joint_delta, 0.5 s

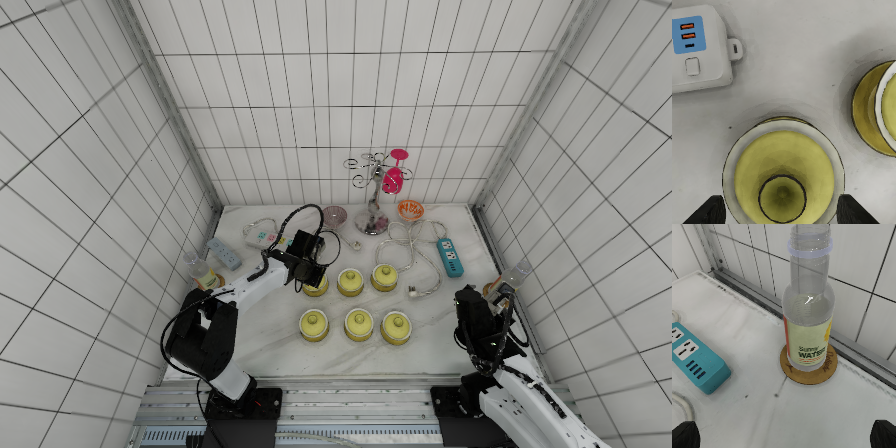R joints 15 39 19 -19 52 38, 230 -380 156, 66 -64 -39, -72 -69 -7, 91. L joints -26 93 63 -32 0 0, 350 132 106, 40 -20 -89, -45 -89 0, 61. Camera -98 47 896, 64 1 -77, -1 -100 -1

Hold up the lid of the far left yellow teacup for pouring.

R500500500500500500501 L506368535337500495501
